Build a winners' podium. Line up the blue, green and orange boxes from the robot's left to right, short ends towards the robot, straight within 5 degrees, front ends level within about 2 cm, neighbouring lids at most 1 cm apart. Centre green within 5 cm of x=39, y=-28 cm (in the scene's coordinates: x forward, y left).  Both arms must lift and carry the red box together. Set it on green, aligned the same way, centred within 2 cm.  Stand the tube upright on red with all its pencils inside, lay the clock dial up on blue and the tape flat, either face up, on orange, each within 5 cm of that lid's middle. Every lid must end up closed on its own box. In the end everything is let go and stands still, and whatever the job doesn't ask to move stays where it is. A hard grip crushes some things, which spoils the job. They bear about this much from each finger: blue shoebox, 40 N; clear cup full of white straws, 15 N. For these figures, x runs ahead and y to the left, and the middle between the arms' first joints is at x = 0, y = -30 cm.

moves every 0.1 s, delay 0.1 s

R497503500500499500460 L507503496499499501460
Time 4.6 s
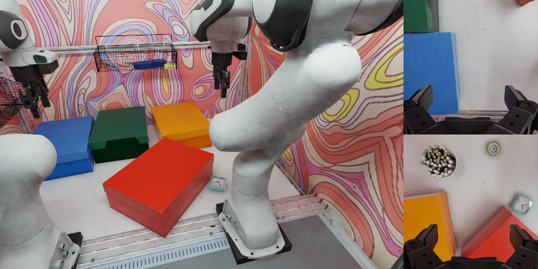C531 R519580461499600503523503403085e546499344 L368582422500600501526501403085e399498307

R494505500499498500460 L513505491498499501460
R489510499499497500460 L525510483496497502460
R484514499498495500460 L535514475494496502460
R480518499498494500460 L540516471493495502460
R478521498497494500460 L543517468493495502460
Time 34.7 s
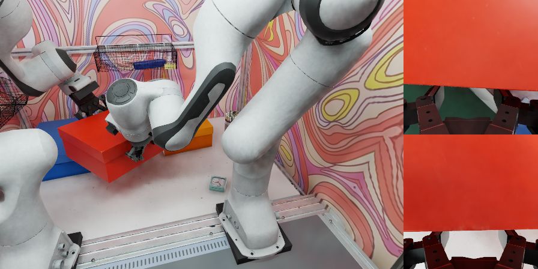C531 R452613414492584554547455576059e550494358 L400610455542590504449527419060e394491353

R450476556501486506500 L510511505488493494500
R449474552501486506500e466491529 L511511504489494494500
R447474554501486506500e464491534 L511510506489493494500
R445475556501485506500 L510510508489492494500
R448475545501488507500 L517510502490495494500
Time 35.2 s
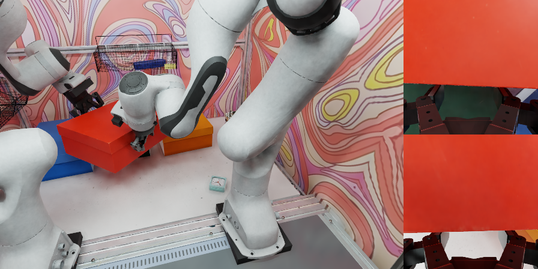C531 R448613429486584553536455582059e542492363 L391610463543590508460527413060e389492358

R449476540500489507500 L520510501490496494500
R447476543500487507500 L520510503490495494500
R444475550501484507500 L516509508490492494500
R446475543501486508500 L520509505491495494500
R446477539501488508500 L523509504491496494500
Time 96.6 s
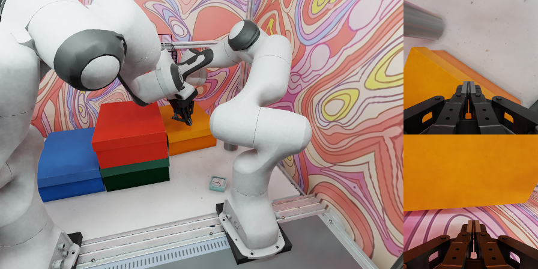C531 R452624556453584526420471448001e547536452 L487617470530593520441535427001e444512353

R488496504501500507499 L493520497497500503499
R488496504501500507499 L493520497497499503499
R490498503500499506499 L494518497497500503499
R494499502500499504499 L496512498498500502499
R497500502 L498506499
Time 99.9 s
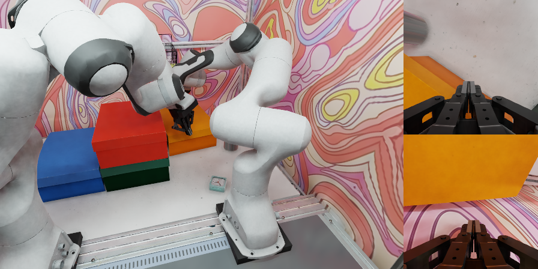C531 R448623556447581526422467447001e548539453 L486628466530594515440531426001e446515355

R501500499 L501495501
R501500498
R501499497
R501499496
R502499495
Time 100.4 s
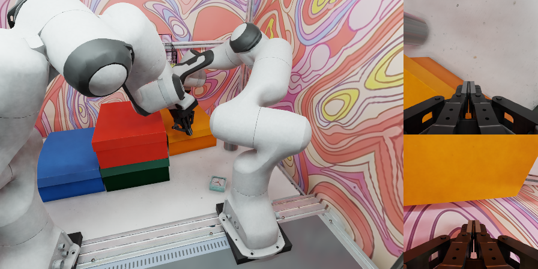C531 R448623556447580527422466447001e548539453 L487627465531594515440532426001e446515355

R502499494
R502499493
R503499492
R503499491
R503499490
R503499490
R503499490
R503499490
R501498489
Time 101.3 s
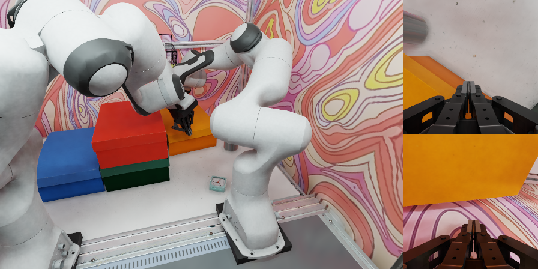C531 R448623556446580527422466447001e548539453 L486627466530594516440531426001e446515355

R500498489
R500498489
R502498492
R504497495
R505497497
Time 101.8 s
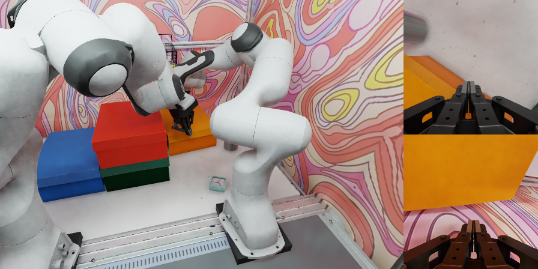C531 R448623554446580526423465446001e549538453 L487628466530594516440531426001e446515355

R504498499
R502499500
hold
hold
R500502501
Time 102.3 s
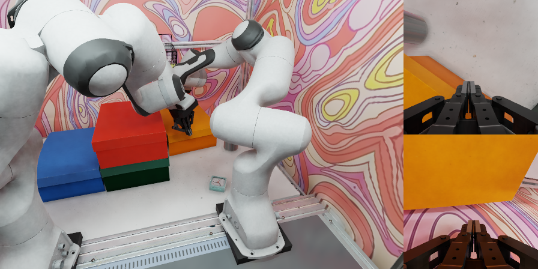C531 R449622553447581526423467446001e549537452 L487628466530594516440531426001e446515355

R500502501
R502503502 L500500501
R504503502 L500501502
R508505503 L499503504
R511506503 L499504505500499501499
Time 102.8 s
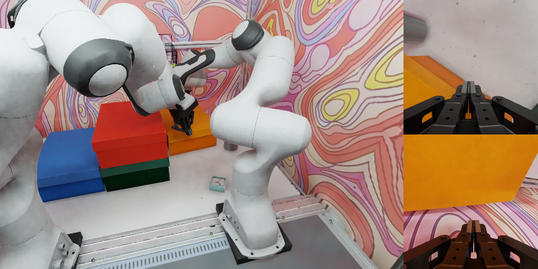C531 R449622553447581526422467447001e550537452 L487628466530594516440531426001e446515355

R510506503 L499505506
R510506502 L500505507
R508506502 L500506508
R508506502 L500506509502499502499
R506505502501499500499 L500506509
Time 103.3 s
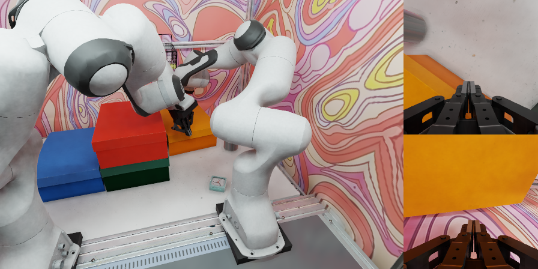C531 R453624554448581527421467448001e551537452 L486628466530594516441531426001e447515355

R506505502 L501506509
R505505503 L501507509
R503504502 L501506509
R502503502 L501505509
R500503502 L502504509
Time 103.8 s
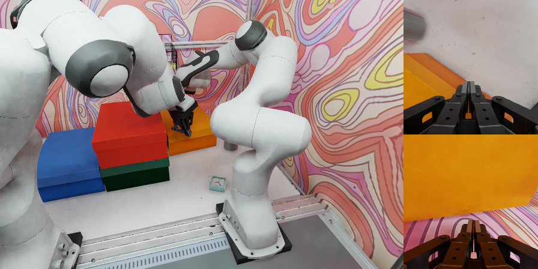C531 R455625554449582527421467449001e552537452 L486629466529594517441531426001e447515355

R499502502 L502504509
R499502502 L502504508
R499502502 L502504505
R499502502 L502502503
R499502502 L502501501
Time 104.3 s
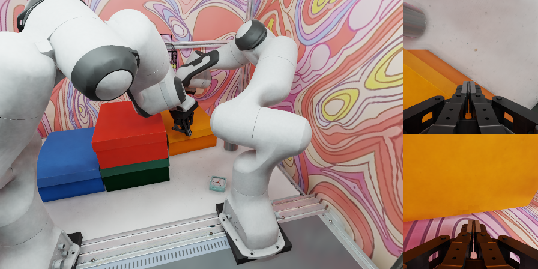C531 R456625554449582527421468448001e552537452 L486630468527595518440531426001e448517356

R499502501 L502499499
R499502501 L501499498
R499501501 L501499498
L500499498
L500499498
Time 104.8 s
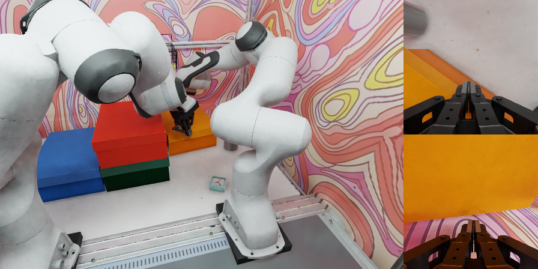C531 R456626555448581527422468447001e553537452 L486630469527594518441532426001e449518356

R499498501 L500499498
R499498501 L500499499
R499498501 L499498499
R499498501 L499498499
R499498501 L499498499
R499499501 L500498499
hold
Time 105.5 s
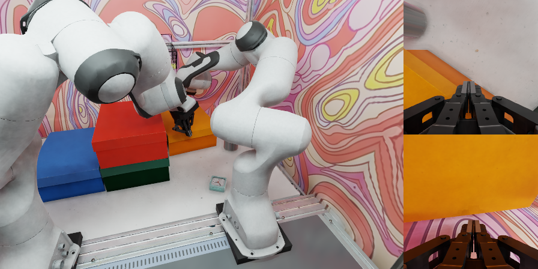C531 R456626555448581527422468447001e553538452 L486631469527595518441531425001e449518356

hold
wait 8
R499501500 L499502499
R497502501 L499503500
R494506503 L498505500
R492509505 L498508501
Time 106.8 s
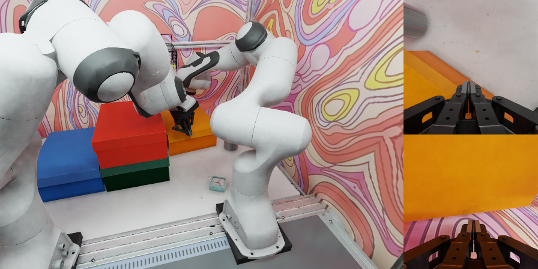C531 R455626555448581527422467447001e552538452 L486630469528594518441531426001e449518356

R490512506 L498510501
R491514507 L498513502
R492516506 L498514503
R492517505 L498516504
R493516505 L498516505
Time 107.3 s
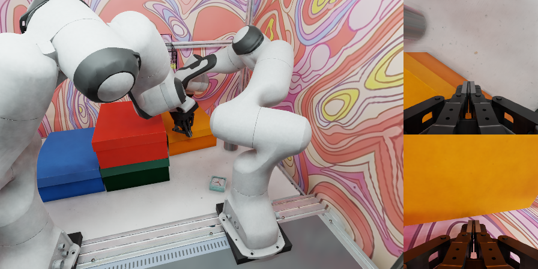C531 R451629556447580526422466447001e550541454 L486631468529594517441532426001e449518356

R493515505 L498517505
R495512504 L497515508
R497509504 L496513511
R500506502501501499499 L495510515502499502499
R503505499 L495508518503499502499
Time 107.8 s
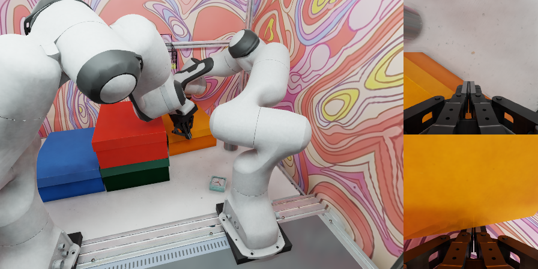C531 R448633555447581525423465447001e548544456 L485634468529594516441531426001e450519357

R505505495500501498499 L495505519504499502499
R507506490499500497499 L495504520504499503499
R508508486498500496499 L494503519505498503499
R510509481497499495499 L493502520505498504499
R514509473497498494499 L494502513505499504499
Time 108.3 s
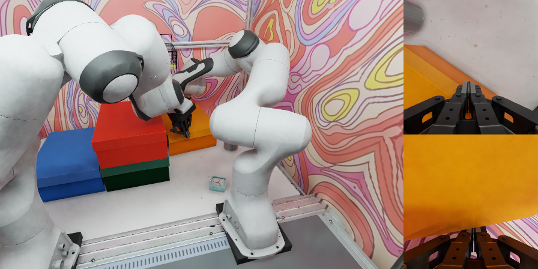C531 R448634555447581525423465447001e548544456 L484633471529594518441532426001e450519358

R518510465497498493499 L496502507505500504499
R524510455497497491499 L498501496505501505499
R530510447498496490499 L498501487504502505499
R536510441498496489499 L497500479503502505499
R539510438499496488499e511448471 L495499474503502505499
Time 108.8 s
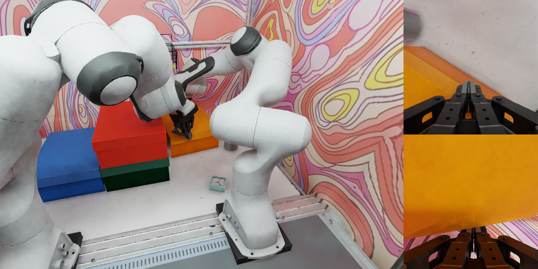C531 R450634550448582523423467445001e549540454 L487634466528594517438531428001e450519356

R541510436499496487499e509447468 L494498471503503505499
R542509435500496487499 L493497470502503505499
R544509436500496487499 L492496470502503505499
R545509438501497487499 L493495471502503505499
R545509438502496485499 L495495473502504505499
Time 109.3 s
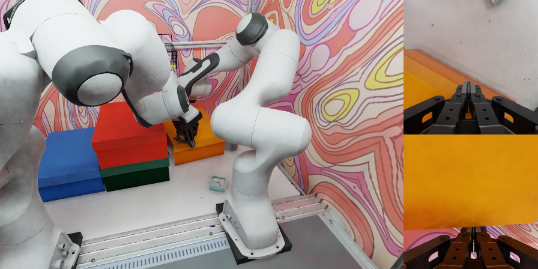C531 R457633536453586521424473441001e553529447 L490634451528595512432528432001e448515347

R542509439502495484499 L497494476502504505499
R536509449501496486499 L495494487503502504499
R533509452501497486499 L497495492502502505499e496496489
R531509456502497486499e482463469 L497495496502502505499e498498492
R530509457502497486499 L498495499502502505499
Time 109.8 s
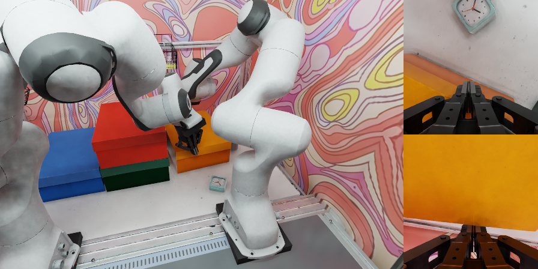C531 R464633524460589521426483435001e552519440 L494634438526596507426525438001e445511341

R528509460502497487499 L497495501502502505499
R525508462501498488499 L493496504502501505499
R522508465501498489499 L489496507503500505499
R519508467501499490499 L487497510503500505499
R518508470501499491499 L485497512504499505499
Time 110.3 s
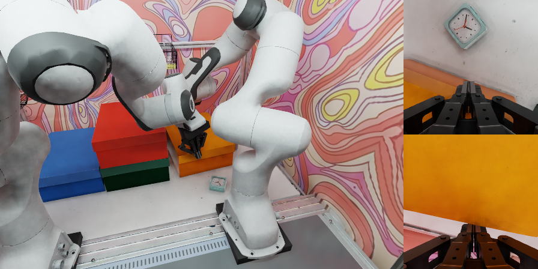C531 R466633518467592522428490431001e549513435 L497634432525597503422522442001e444511339

R515507473501500492499 L482497516504498504499
R513507476500502494499 L479497518505497504499
R512507477500502495499 L478497520505497504499
R513507478500503495499 L479497521505497504499
R514508478500503495499 L481497522505497504499
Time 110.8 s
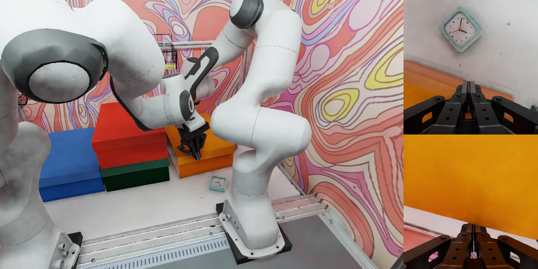C531 R465633516468592523430493429001e546512434 L496634430524597502421521442001e443510338

R515508478499503495499 L482497522506498504499
R515507478499503496499 L482497522506498505499
R516507479499502496499 L483497522506498505499
R516507479499502496499 L483497522506498504499
R516507479499502496499 L483497523506497504499
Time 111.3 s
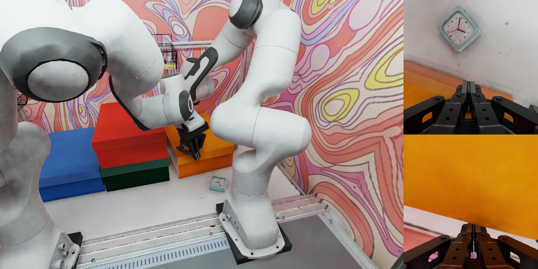C531 R465633516469592523429494429001e546512434 L495634430524597502421521443001e443510338

R516507479499502496499 L483497523506497504499
R516507479499502495499 L481497522506497504499
R516507479499502495499 L479496521506497504499
R516507479499503495499 L474496520506497504499
R516507478499503495499 L471496518506497504499
R516508477499503495499 L468496517506498504499
R516508477499502495499 L466496516506498504499
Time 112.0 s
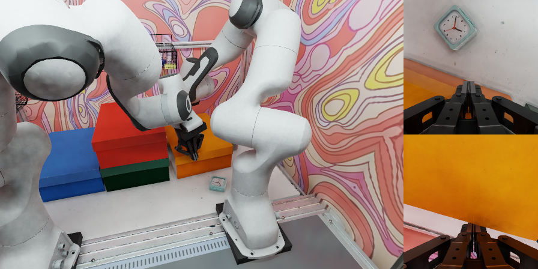C531 R465633516469592523429494430001e546512434 L493634429524597501421520442001e442509338

R516508476499502495499 L466497516507498504499
R516508476499502494499 L467497516507498504499
R516508477499502495499 L473497517507499504499
R516509477499502495499 L478496518507499504499
R514508484498502496499 L486496513506499503499
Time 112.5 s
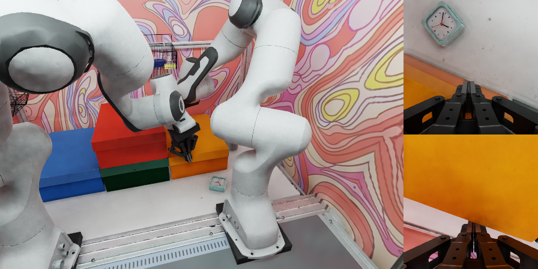C531 R465633515469592523429494429001e546511433 L487634427523597501421519441001e439507338

R511506491499502497499 L493496508505500502499
R509504497499501499499 L499496502503500500499
R507502503 L504496496502501499499
R506492506499501500499 L507487491
R504482508 L508478487
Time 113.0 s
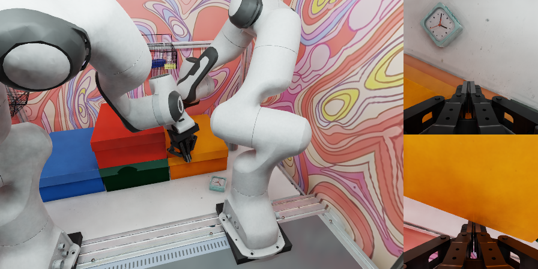C531 R465632516469592523429494429001e546511433 L487634426523597500421519442001e437506337

R505473509501501501499 L508470486501499500499
R507468509503501501499 L508466486
R514476511508501502540 L510476489500495500540
R520484514513501502540 L511487492499492500540
R525494517518502504540 L512501496498489501540
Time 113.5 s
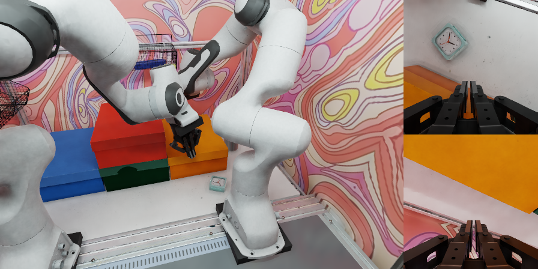C531 R464623521465590527430494429009e548510432 L492625421525597500421521442010e431502334

R529502518522502505540 L513509500498488502540
R530506514523502504540 L517513502498487502540
R527504511522502503540 L520515505499487502540
R524496505518501499540 L519515507499488502540
R522489501514501496536 L517515507499488503534
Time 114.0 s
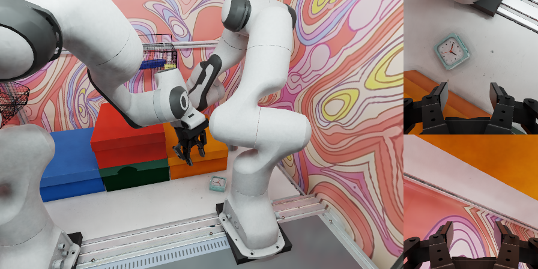C531 R472627530460578549430508429054e540511434 L496628417526597498429518432055e432502334

R524484494508501491527 L514514506499490503525
R527483488504501487518 L513513505499491503516
R529482481499502482509 L511512504499492503507
R531483474496502478500 L510512503499492502500
R531482470493502476500 L509511502499493502500
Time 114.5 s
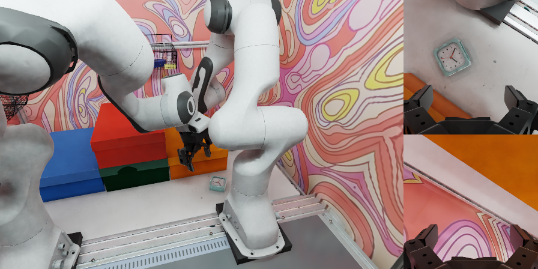C531 R479628531471579553434523429085e528508430 L500631415525597496435514425085e437506333

R530481468492502476500 L509511501499493502500
R531482467492502476500 L508511501499494502500
R532484468492502477500e490478455 L509511501499494502500
R532486469492503477500e495482462 L508511501499494502500
R531488469492503477500 L508511501499493502500
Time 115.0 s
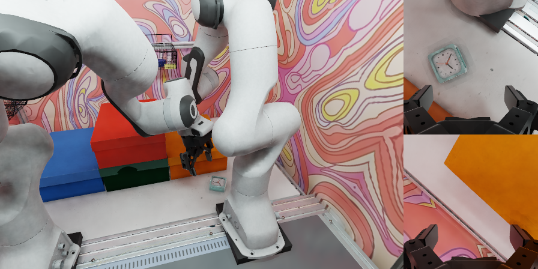C531 R487625523499590544445536425085e521501416 L501634412525597494438511422085e438507332

R529488470492502477500 L509512500499493502500
R531487474493503477500 L509512500498493502500
R531486477494504477500 L509512500498494502500
R530486479495504477500 L508512501498494502500
R529487480495503477500 L508512501499494502500
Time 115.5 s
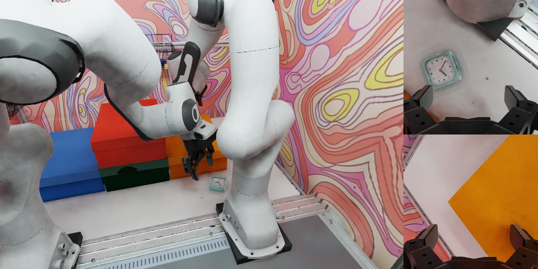C531 R495624512529590531459541419085e518498410 L503637409526596491442508419085e440508332

R528487481495503477500 L508512501499493502500
R528488482495503477500 L509513500499493502500
R527489483495502476500 L509513500498494502500
R527492484494501476500 L509513502498493502500
R527494485492500476500 L510514505499493502500
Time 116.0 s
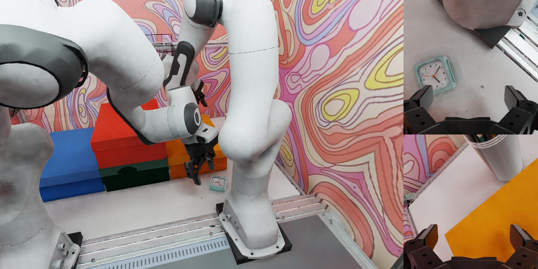C531 R504622503556580522471543414085e515499408 L504639405526596488446505416085e441509331

R528496486490499478500 L512514509500491503500e521520494
R529497488488499479500 L513515512500490505500
R530499488486498482500 L515517518501489506500
R531500488484498483500 L517518522502488507500
R531501487482498485500 L519520526503487508500
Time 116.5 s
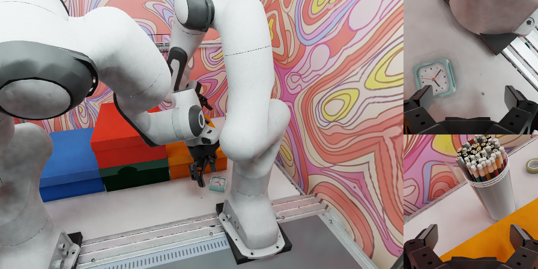C531 R513622496575565510484533407085e510501411 L507641406525596488453502412085e445513331

R529501488482499487500 L518520526503487508500
R522501491486500491500 L515518523503489507500
R520500493489500492500 L512518521502490507500
R518499494490501494500 L511516519502491507500
R517499494492501494500 L510515518502492506500
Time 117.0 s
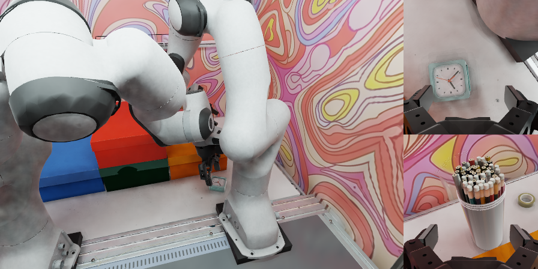C531 R520623491584554501492513401085e506505414 L512644411522597492464500407085e451519330

R515499495493501495500 L508514516502493506500
R514499496494501496500 L507513515502494506500
R511498498496502497500 L505512512502496505500
R511498498497502497500 L504512512502496505500
R512498498497502497500 L504512512501495506500
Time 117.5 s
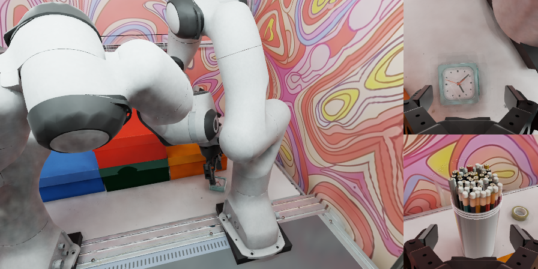C531 R524624488587549497494503400085e504506416 L515646414520598494469500405085e454523330

R512498497496502497500 L504512513501495506500
R510498498498502497500 L504511512502496505500
R508497500 L502510511502497505500
R506497501 L501510508502498505500
R505496501 L500509507501498504500
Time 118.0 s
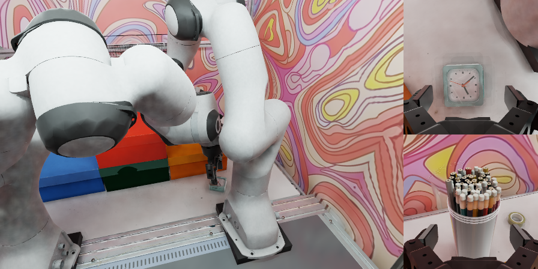C531 R526624487589546495495498400085e503507417 L516647416519598495472500404085e456525330

R506496501502502500500 L500509507501498504500
R506496501502503500500 L500509507501498504500
R505496501 L500508507501499504500
R504497501 L501506505
R502498500 L501503503
